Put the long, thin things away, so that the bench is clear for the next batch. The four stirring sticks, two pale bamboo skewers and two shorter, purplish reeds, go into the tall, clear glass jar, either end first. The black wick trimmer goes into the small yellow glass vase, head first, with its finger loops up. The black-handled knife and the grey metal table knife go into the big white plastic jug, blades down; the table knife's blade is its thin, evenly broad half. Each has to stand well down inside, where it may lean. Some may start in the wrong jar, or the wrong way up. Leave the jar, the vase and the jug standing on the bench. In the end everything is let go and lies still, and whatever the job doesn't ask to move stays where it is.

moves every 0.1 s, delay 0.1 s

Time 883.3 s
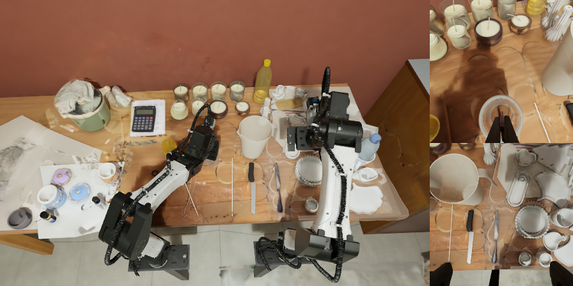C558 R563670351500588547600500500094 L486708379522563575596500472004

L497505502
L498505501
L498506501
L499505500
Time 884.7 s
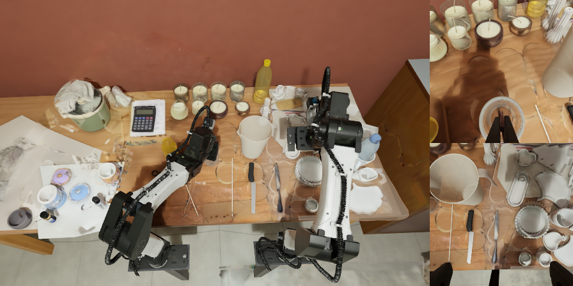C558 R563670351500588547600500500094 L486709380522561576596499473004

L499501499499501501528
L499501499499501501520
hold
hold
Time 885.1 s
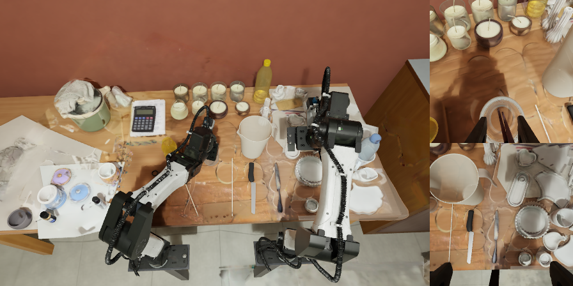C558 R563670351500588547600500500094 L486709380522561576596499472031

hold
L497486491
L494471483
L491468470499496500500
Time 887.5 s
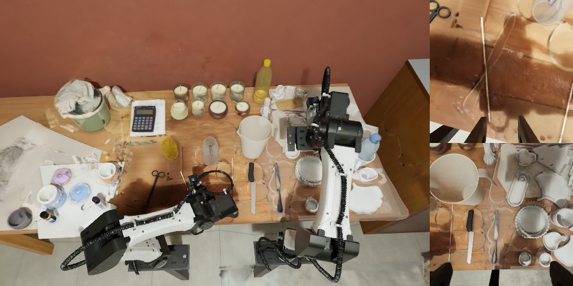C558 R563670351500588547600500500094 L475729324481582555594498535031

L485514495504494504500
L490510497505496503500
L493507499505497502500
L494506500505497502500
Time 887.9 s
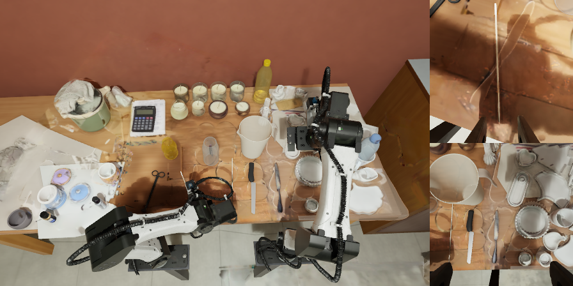C558 R563670351500588547600500500094 L473733322479582553593500538031

L493506500505498503500
L493506499505498503500
L493506499504498503500
L493503500505498503500
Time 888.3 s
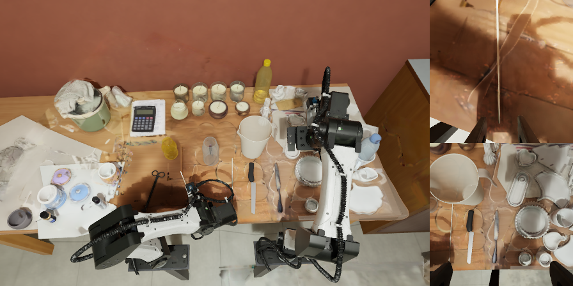C558 R563670351500588547600500500094 L473737321478582553592499539031

L493500501505499503500
L492498501505499503500
L492497501504499504500
L492497501504499504500
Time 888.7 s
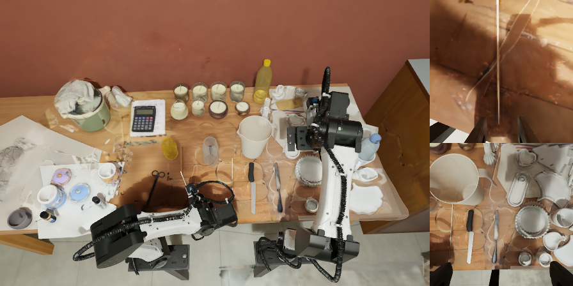C558 R563670351500588547600500500094 L473737321478582553592499540031

L492497501504499504500
L492497501504500504500
L492498500503500504500
L493498500502500503500
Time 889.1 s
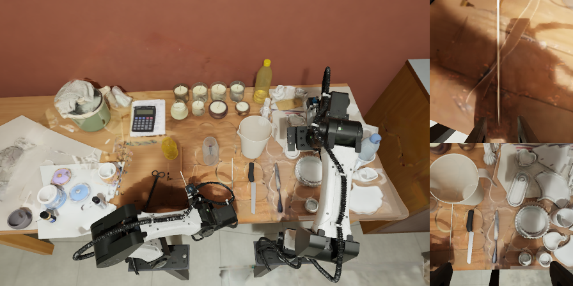C558 R563670351500588547600500500094 L473737321477580556592498540031

L494498500
L496499499
L497499499
hold
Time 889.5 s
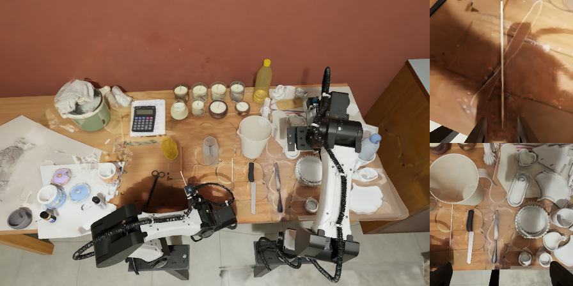C558 R563670351500588547600500500094 L471737321475579556592500540031

hold
hold
hold
hold
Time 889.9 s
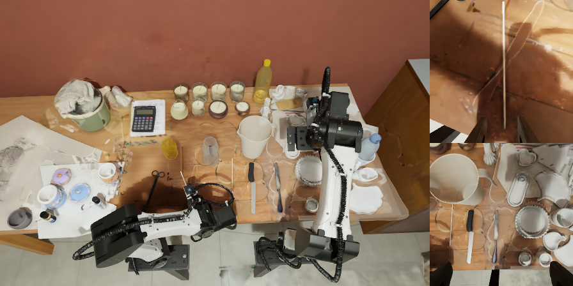C558 R563670351500588547600500500094 L471736321475579556592500540031

hold
hold
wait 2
L501510500
L501517500
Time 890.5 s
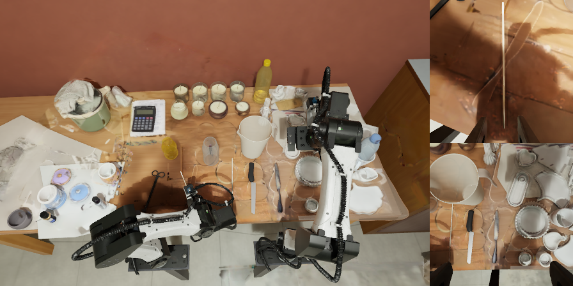C558 R563670351500588547600500500094 L470737321475579556592501540031

L502522500
L507521502
L510518503501500497500
L511515504501500496500
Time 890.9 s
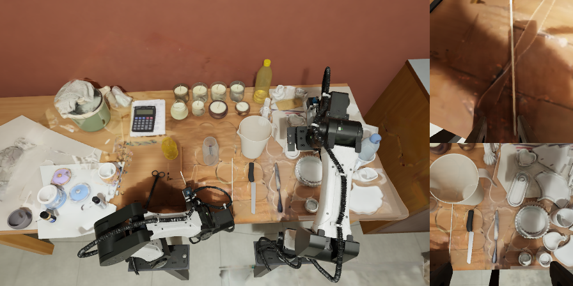C558 R563670351500588547600500500094 L469742320473579555592503540031

L510514504501500496500
L509513503501500497500
L509513503
L508513503
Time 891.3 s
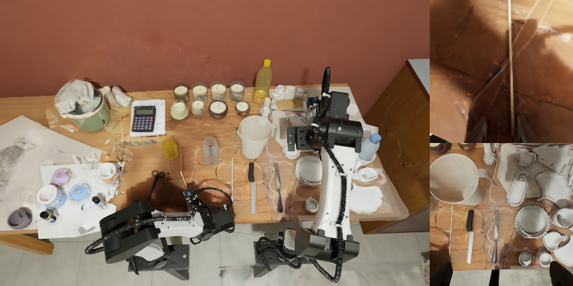C558 R563670351500588547600500500094 L469745321473579556592503540031

L508510503501500497500
L507507502501500497500
L507506502
L506506501
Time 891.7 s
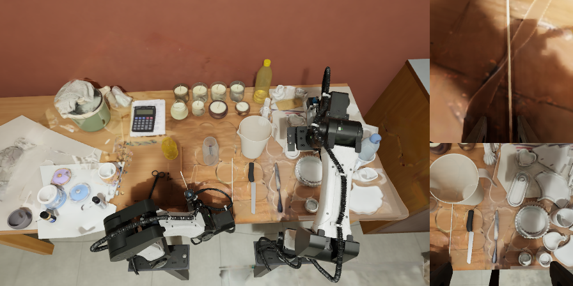C558 R563670351500588547600500500094 L470747321474578556592501540031

L506505501
L505505501
L505505500
L504505499
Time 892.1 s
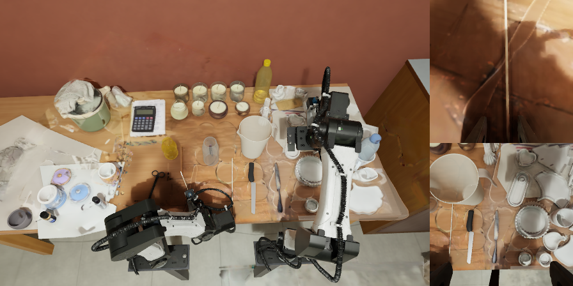C558 R563670351500588547600500500094 L471747322474577558592500540031

L503505498497500498500
L503505497497500498500
L502505496497500499500
L502505496497499499500
L502505496496500499500
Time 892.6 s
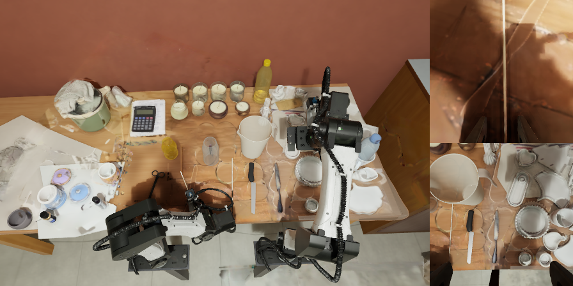C558 R563670351500588547600500500094 L471747322474577559592500540031

L502505496496500498500
L502504496496499498500
L502504496496499498500
L502504496496500498500
L502504496496500499468
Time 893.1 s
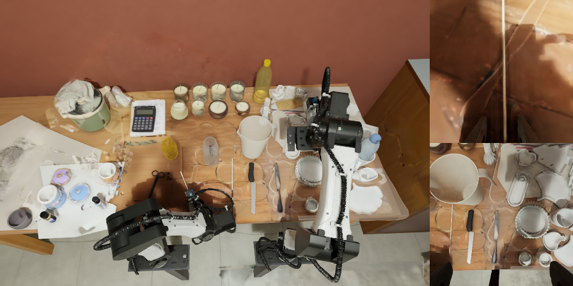C558 R563670351500588547600500500094 L471747323474576559592500540031

L502504496496500499468
L502504496497500498488
L503504497497500498500
L503504497497500498500
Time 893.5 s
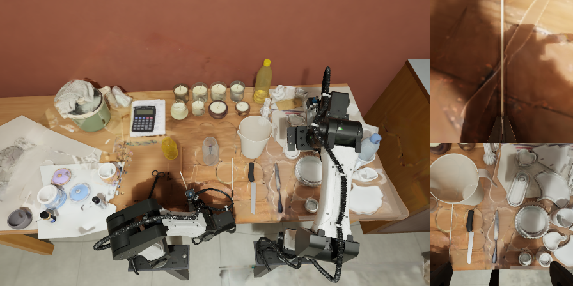C558 R563670351500588547600500500094 L471747323474576559592501540001

L502504497497499498500
L501487498496499498499
L500470500496499498499
L505447507494497491499
L506429513493494487499
L502423520494492486499
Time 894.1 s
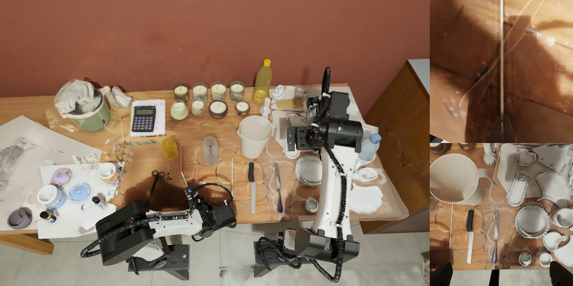C558 R563670351500588547600500500094 L475737324483583553589490545001

L498428518493492488499
L494437515491493488499
L496440513490493486499
L497440513491493484499
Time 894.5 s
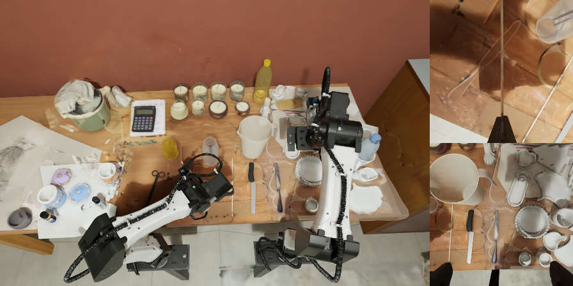C558 R563670351500588547600500500094 L478718331494590544579477557001

L499439513492493482499
L500441512492493482499
L501444511491493482499
L502446511491493482499
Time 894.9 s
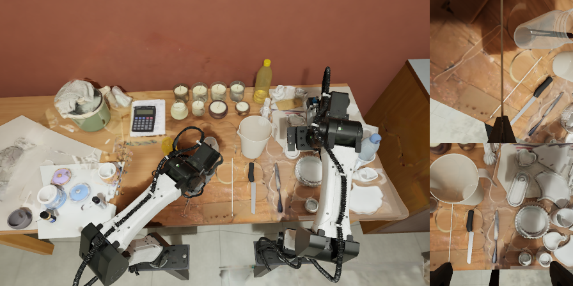C558 R563670351500588547600500500094 L480701338512592538565464567001

L502447510491493481499
L502446510491492480499
L502447509491491479499
L502447509491491478499
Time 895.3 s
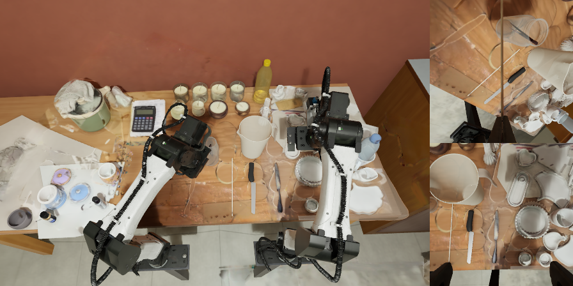C558 R563670351500588547600500500094 L483686345529590532550458575001

L502448508490490478499
L503448507490490477499
L504449506490490477499
L503452505489490477499
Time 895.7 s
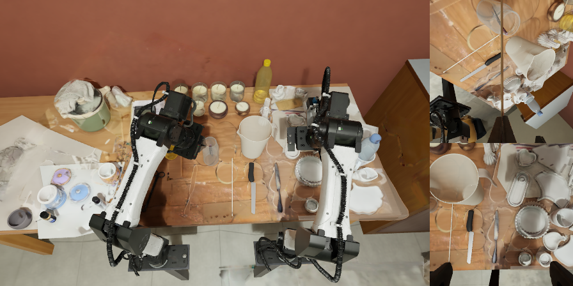C558 R563670351500588547600500500094 L485671351547583528531454583001

L503454505489490477499
L504459505489490476499
L504463504489490476499
L504473501490491478499
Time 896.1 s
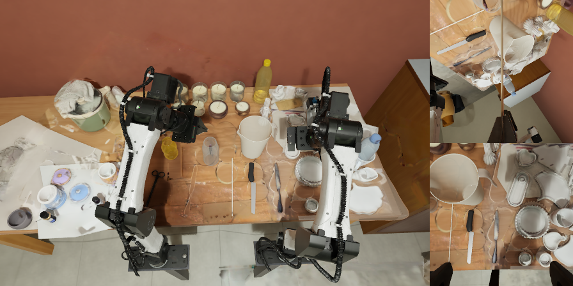C558 R563670351500588547600500500094 L487660356565571526509459591001

L504481501491492481499
L504487502493493482499
L502489503497495487499
L500485501501496492499
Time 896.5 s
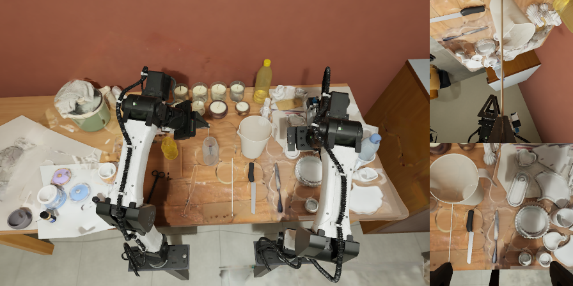C558 R563670351500588547600500500094 L489661358573565521499471596001

L499480498506497495499
L498482497506498497499
L496483496506498498499
L496483495506498499499
